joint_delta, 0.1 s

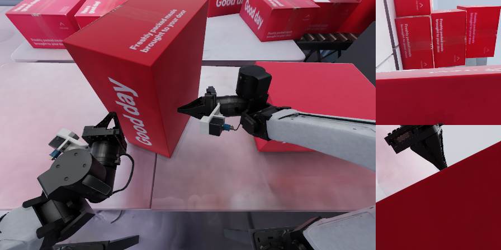R joints 21 99 56 28 -67 -77, 332 -14 226, 2 100 -10, 45 8 89, 0. L joints -45 69 22 44 -48 -89, 317 168 225, 100 5 -3, 3 -6 100, 0. Camera 69 -4 555, 54 -6 -84, -6 -100 3

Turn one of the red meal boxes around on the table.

R514506507517525499500 L513520508532527501500
